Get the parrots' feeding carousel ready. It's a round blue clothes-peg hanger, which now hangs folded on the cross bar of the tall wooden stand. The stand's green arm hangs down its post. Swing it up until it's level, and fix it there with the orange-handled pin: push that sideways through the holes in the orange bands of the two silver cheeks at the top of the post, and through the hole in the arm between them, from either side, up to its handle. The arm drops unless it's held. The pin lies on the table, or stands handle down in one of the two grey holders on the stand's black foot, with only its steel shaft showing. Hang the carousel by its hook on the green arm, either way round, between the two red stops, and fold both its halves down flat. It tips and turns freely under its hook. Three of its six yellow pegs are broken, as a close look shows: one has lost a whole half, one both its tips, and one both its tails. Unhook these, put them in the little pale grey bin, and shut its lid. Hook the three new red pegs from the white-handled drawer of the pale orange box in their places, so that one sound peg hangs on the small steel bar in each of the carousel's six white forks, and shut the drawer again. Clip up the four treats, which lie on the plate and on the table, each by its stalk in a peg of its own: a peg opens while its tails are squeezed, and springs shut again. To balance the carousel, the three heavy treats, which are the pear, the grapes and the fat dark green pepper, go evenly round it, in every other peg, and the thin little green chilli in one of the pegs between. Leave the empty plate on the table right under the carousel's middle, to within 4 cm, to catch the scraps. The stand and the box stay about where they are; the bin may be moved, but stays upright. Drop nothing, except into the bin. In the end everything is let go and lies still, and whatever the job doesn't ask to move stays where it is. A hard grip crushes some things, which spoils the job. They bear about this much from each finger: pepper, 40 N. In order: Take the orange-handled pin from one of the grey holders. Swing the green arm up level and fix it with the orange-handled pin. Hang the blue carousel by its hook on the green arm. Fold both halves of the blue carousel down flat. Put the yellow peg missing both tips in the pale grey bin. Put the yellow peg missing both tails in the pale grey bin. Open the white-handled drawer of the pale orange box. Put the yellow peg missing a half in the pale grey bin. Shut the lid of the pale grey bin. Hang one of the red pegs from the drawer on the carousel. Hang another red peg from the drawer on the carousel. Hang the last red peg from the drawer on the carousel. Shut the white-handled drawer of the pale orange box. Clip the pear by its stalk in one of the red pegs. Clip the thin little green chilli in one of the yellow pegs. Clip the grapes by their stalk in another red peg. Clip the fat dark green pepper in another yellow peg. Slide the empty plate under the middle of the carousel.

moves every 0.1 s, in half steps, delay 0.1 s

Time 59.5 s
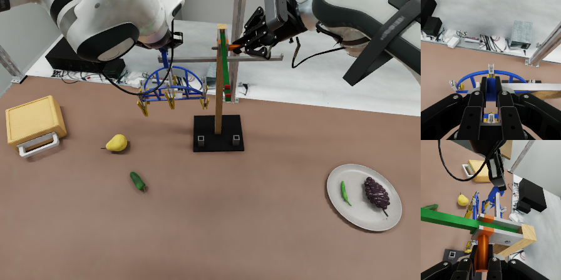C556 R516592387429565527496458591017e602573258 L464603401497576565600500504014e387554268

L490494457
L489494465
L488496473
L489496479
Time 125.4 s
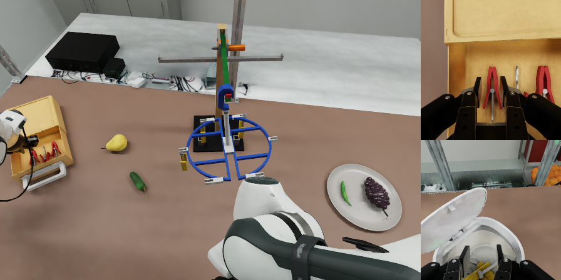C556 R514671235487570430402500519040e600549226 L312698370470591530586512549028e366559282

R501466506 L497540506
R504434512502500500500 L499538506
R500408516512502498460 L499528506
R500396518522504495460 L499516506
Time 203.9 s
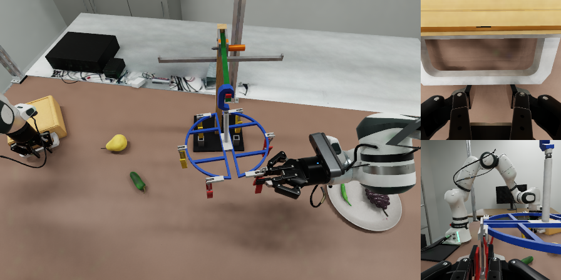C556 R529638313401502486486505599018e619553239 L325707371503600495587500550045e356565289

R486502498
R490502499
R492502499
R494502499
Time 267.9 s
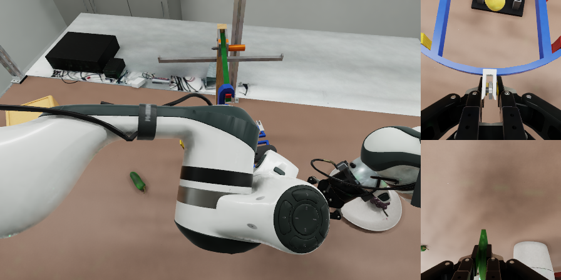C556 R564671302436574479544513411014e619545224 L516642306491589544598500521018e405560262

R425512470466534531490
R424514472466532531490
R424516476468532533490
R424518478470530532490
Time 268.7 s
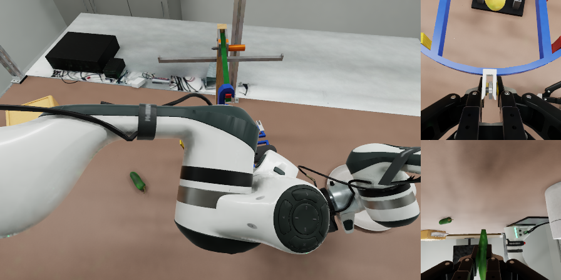C556 R539672298408539489510496401014e618551235 L516642306491589544598500521018e405560262

R423532494477530537490
R416530507480526533490
R412526520481520527490
R414518536488512518490
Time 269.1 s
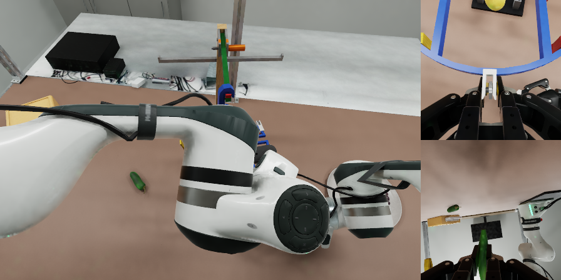C556 R527676299402520501496486401014e617557245 L516642306491589544598500521018e405560262

R418508550493504509490
R445504540
R469504524
R489506510494502497490
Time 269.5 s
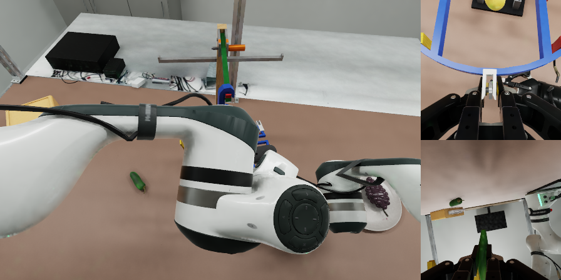C556 R516677305401513503495484401014e615564252 L516642306491589544598500521018e405560262

R498506500492502497490
R499506496492502497490
R499504496494502497490
hold
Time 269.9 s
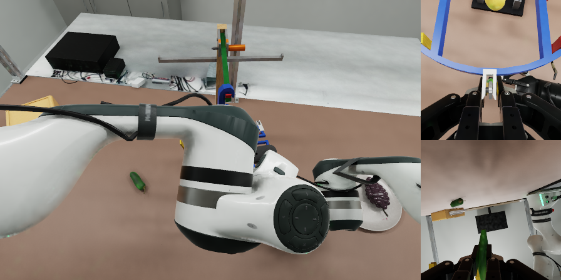C556 R515677306401514503494483402014e614565253 L516642306491589544598500521018e405560262

R504498497
R504498497
R506498497
R503500495
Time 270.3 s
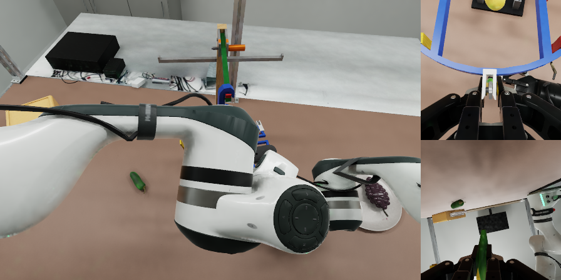C556 R515677306401514504494481402014e615565253 L516642306491589544598500521018e405560262

R501498496
R499498496
R500496498
hold
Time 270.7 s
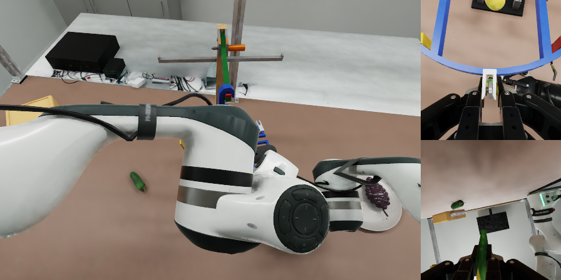C556 R515678305401514504493481402014e615564253 L516642306491589544598500521018e405560262

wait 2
R502492498
R502488498
R504482497
R504478497
R506478497
R504482497
R504486497
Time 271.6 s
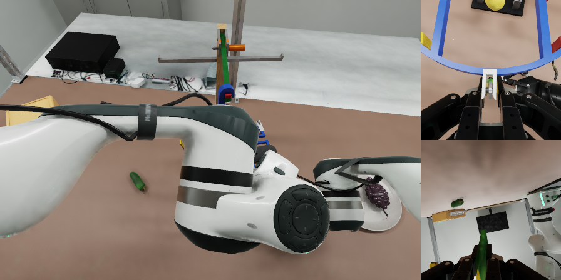C556 R515676305401514504494482402014e615564252 L516642306491589544598500521018e405560262

R503488495
R503490495
R504490497
R502490498
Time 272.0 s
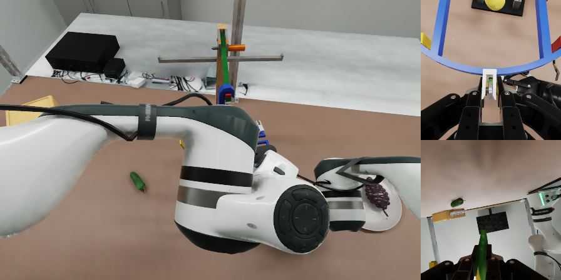C556 R515676305401514504494482402014e615563251 L516642306491589544598500521018e405560262

R502490500
R500492498
R500496498
R500498500
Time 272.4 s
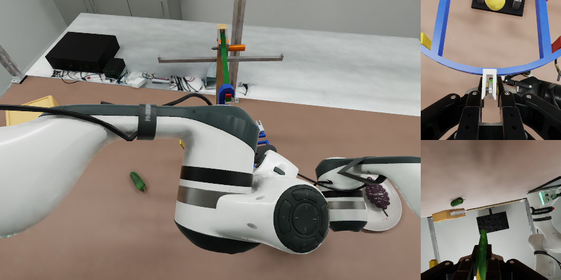C556 R516674305401515504493482402014e615562250 L516642306491589544598500521018e405560262

hold
R500498502
hold
R500492500
R498486500
R498478500
R500474500
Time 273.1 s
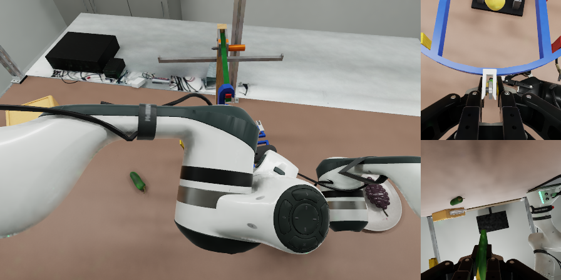C556 R516673305401514504494481402014e615561250 L516642306491589544598500521018e405560262

R500472500
R502472498
R502480498
R502488498
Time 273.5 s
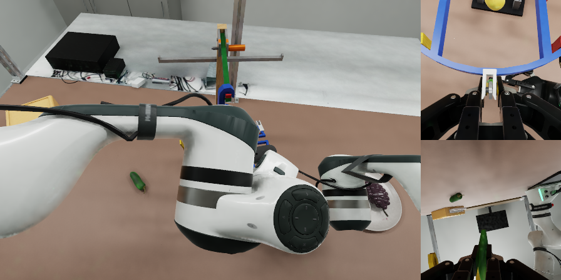C556 R515669305401514504494481402014e615559247 L516642306491589544598500521018e405560262

R502496500
hold
hold
hold
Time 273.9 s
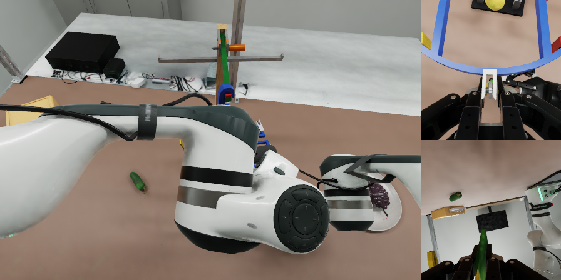C556 R516668305401514504493482402014e615558246 L516642306491589544598500521018e405560262

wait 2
R498500500 L500500500500500500533
L500500500500500500533
L500500500500500500533
L500500500500500500522
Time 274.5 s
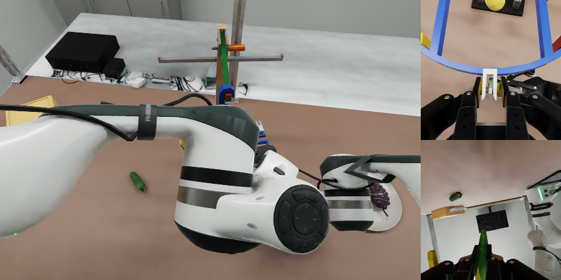C556 R516668305401514504493481402014e615558246 L516642306491589544598500521035e405560262

L500500500500500500510
hold
hold
hold
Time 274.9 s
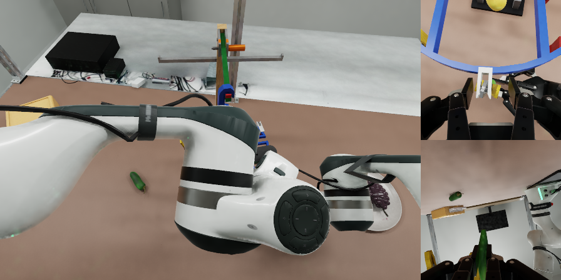C556 R516668305401514504494481402014e615558246 L516642306491589544598500521051e405560262

hold
hold
hold
hold
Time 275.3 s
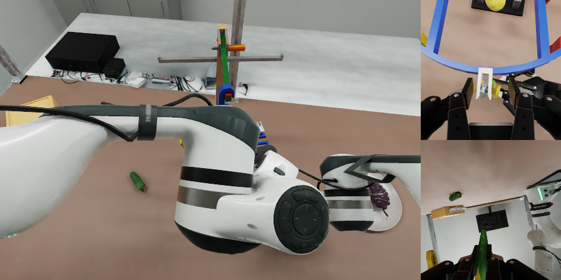C556 R516668305401514504494481402014e615558246 L516642306491589544598500521051e405560262

hold
hold
L504498481
L507496461
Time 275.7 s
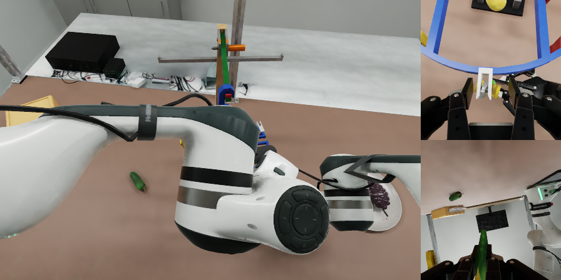C556 R516668305401514504494481402014e615558246 L516642306491589544598500521051e405560262

R499506504 L510494442
R497510506 L509492432
R495514509 L507490430
R494518513 L501490433502494502500
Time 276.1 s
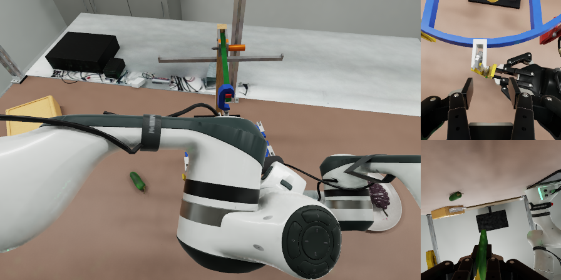C556 R516668305401514504494481402014e615558246 L519642298493590543598499518051e406560260

R494516513 L496492454502494502500
R493516511 L491496475502492502500
R495514511 L489498491502492502500
R495514509 L488500500500492502500
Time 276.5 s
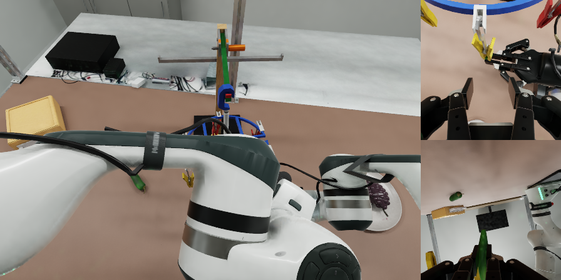C556 R516669305401514504494481402014e615559247 L520641291493590544598499518051e407559258

R495512509 L488500500500492502500
R495512509 L488500500500494502500
R495512507 L492498499
R497510505 L496498499
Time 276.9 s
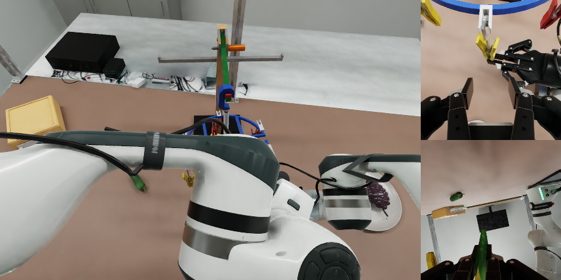C556 R515669306401514504493481402014e615559247 L519641292491589544598500520051e407559258

R496508501
R498504498
hold
hold
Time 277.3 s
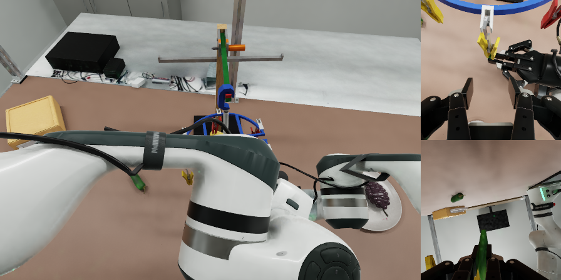C556 R515670307401514504493481402014e615560249 L519641292490589544598500521051e407559258

hold
R504500497
R504500497
R504500497
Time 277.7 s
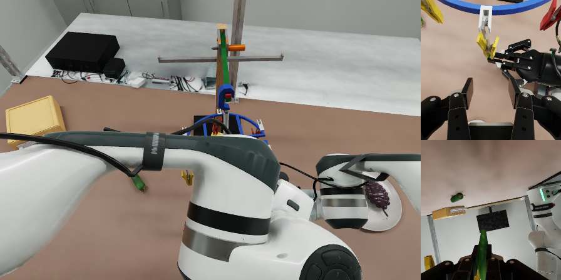C556 R514670307401514504493481402014e615560249 L519641291490589544598500521051e407559257

R504500497
hold
hold
hold
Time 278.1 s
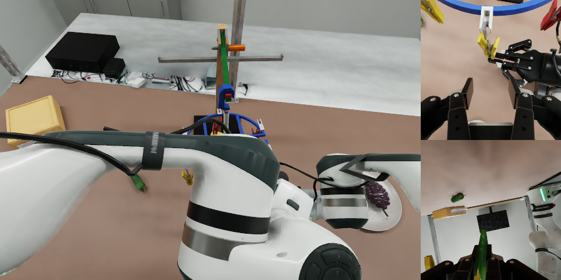C556 R515671307401514504493482402014e615560249 L519641291491589544598500521051e407559257

R501498496
R501498496
R502498498
R502498498
R502498498498500500532 L512502466504500501500
R501498496498500500532 L521502433508500501500
R501498496498500500532 L536504455523502505500
R502498498498500500522 L551506491537504507500
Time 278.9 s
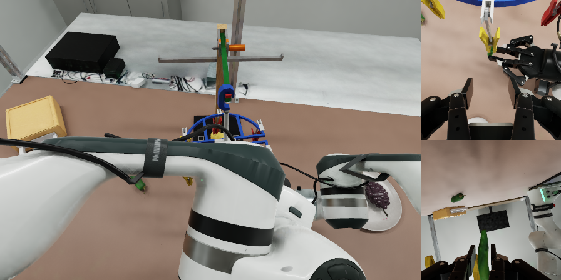C556 R515671307401514504493482402031e615560249 L519641287490589545598500521051e408560256

R502496498498500500509 L564510538549506507500
R500496498 L571518563551506507500
R540490499500498500500 L573524573551506507500
R578486497502498498500 L573522575551504507500
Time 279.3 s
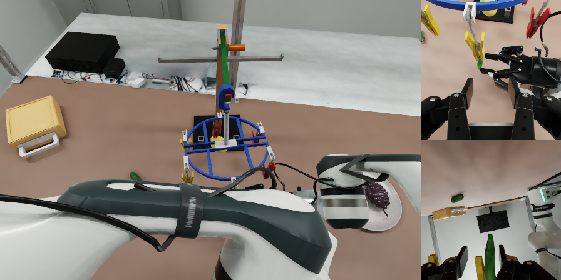C556 R515671306401514504493481402046e615560248 L525640289489576564598500518051e416564252

R613484503509490491540 L573518573553504507500
R634484508516482486540 L574512569554506509500
R631484512523476479540 L573510565556506509500
R617488514525474476528 L573508563556506509500
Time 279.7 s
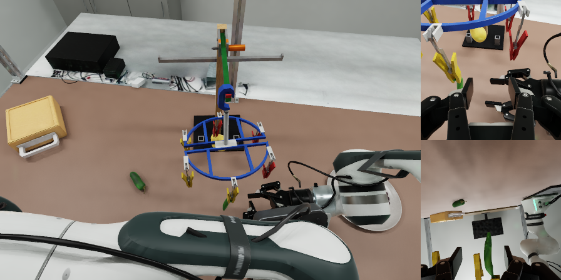C556 R531672307402521498499489401067e619558246 L532643300487556582599500515051e425574249

R601492515527472474515 L558512573545504506500
R591494518529468474500 L546516583533504504500
R590498520529468474500 L531510564520504501500
R592502526531468476500 L524502543512504500500
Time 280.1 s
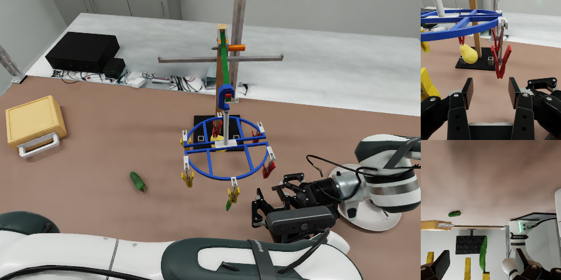C556 R548671308408537488514502401088e622554241 L538645310486539591599501514051e432584247

R596504525531468476500 L527496519508506499500
R599506527533468475500 L529494506506508499500
R599508527533468475500 L529496502506508499500
R599508527533466475500 L528500500506508501500
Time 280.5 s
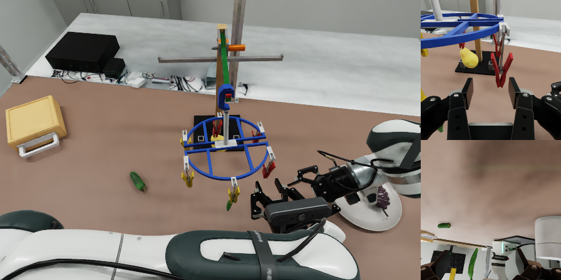C556 R563672310417552480532513406088e623552238 L538645314485537592599500516051e433586248

R601508527535466475500 L522502501506506501500
R601510527535466475500 L516504500504504501500
R601512527535466475500 L510504503
R603512526535466473500 L505500503
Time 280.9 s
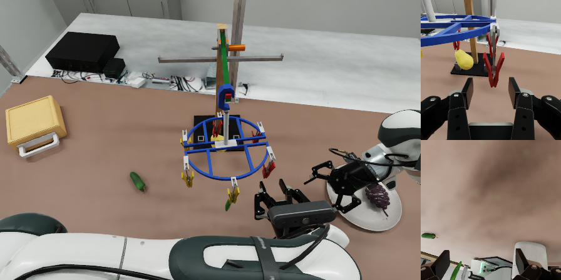C556 R579673313430567476550522416088e624551236 L540645314488535593599500513051e434587247

R603512528535466473500 L501498504
R603510528535466473500 L498496502
R603510526535466475500
R603510526535464473500
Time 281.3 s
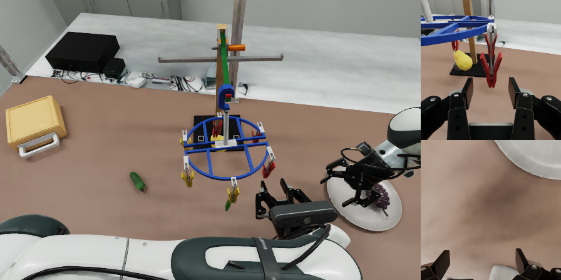C556 R594674316445581478566526430088e625549233 L541645314488534593599500513051e434588247

R604512524535464473500
R604514520533464473500
R603514516533464473500
R605514512533464473500
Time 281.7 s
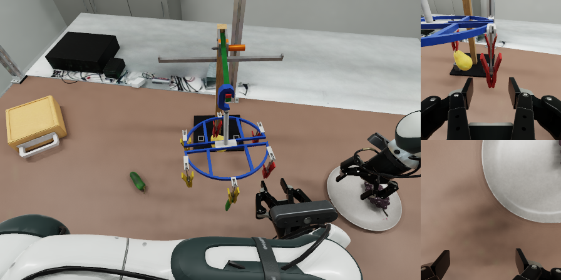C556 R610675321461591485581525447088e625548231 L541645315488534593599500513051e434588247

R605514512533464473500
R606512510532464471500
R606512510532464471500
R604512510532464471500
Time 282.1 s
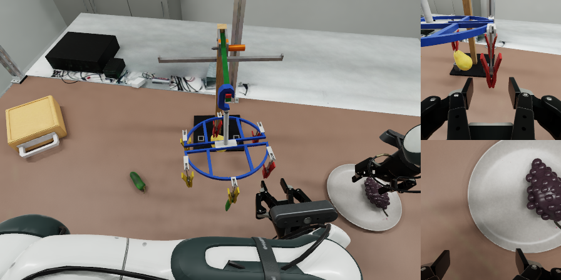C556 R626677324477597496592520465088e626546227 L541645314488534593599500513051e434588247

R604512510530464472500
R604512510530464472500
R600524511528464472500
R598536509528466472500
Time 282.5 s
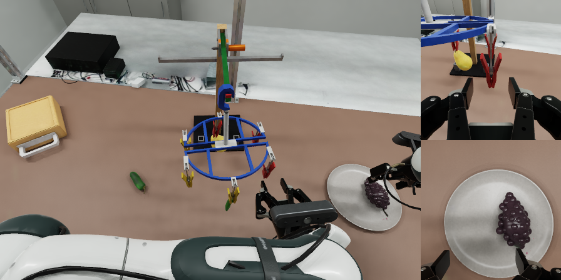C556 R642678327492599510598510484088e627545225 L541645314488534593599500513051e434588247

R569562503519474479500
R542584500511482488500
R518576502503490494500
R509558507500494498500
